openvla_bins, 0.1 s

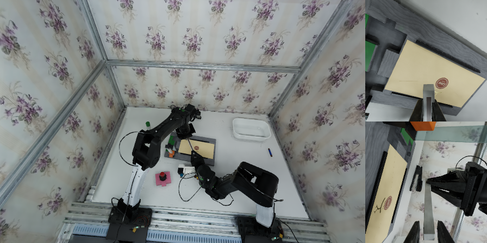R 63 179 877, -28 -64 71, -23 -68 -70, 20. L 30 99 951, 18 56 81, 93 -36 4, 12. Camera 889, 1 -65 -76

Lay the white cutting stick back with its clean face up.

127 128 128 128 128 128 38 128 128 128 128 128 128 22
